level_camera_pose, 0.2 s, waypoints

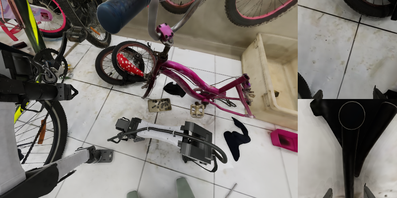R -55 693 72, -1 100 1, -21 -1 98, 35. L -357 408 220, 1 89 46, 100 -1 0, 58. Camera 715, 1 91 42, 100 -1 0
R486673268499600501479499598035 L411602305501589546600499500058

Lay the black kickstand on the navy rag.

R485675268500600501479499598036
